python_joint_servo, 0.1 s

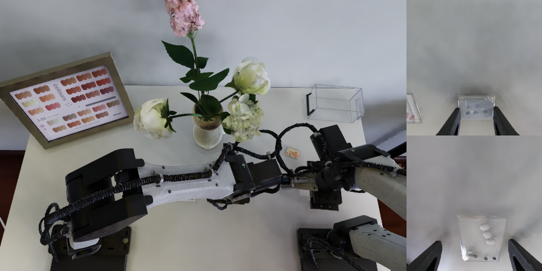R joints 16 70 27 -49 0 -71, 135 -272 15, -4 -1 -100, 100 -6 -4, 77. L joints -72 114 76 -50 -5 -71, 125 -30 24, 9 1 -100, -2 -100 -1, 39. Camera -19 27 791, 37 1 -93, 1 -100 0
right.servo_j([0.280, 1.226, 0.468, -0.854, 0.003, -1.232])
right.gripper.move(0.077)
left.servo_j([-1.259, 1.996, 1.322, -0.878, -0.094, -1.244])
left.gripper.move(0.039)

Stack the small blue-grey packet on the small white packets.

right.servo_j([0.276, 1.246, 0.467, -0.805, 0.002, -1.236])
right.gripper.move(0.038)
left.servo_j([-1.257, 1.979, 1.349, -0.921, -0.094, -1.235])
left.gripper.move(0.076)
